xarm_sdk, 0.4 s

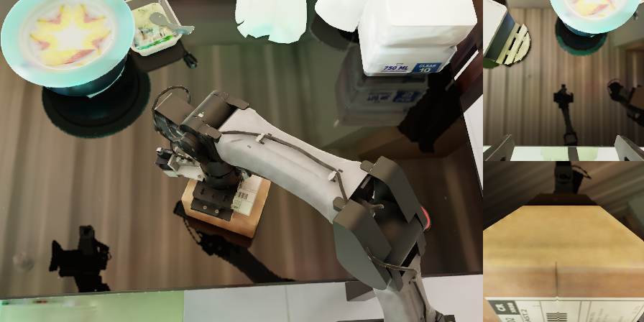R 260 -21 77, -4 -9 -99, 92 -38 -1, 80. L 272 355 302, 46 0 -89, 1 -100 0, 92. Camera -4 -4 858, 38 -5 -92, -6 -100 4
right.set_servo_cartesian([260.2, -21.0, 76.9, -179.6, 5.9, 67.6])
right.set_gripper_position(736)
left.set_servo_cartesian([272.0, 355.2, 302.4, 179.8, -27.4, 0.4])
left.set_gripper_position(850)

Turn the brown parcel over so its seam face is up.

right.set_servo_cartesian([257.9, -24.0, 104.8, -180.1, 6.3, 66.0])
right.set_gripper_position(640)
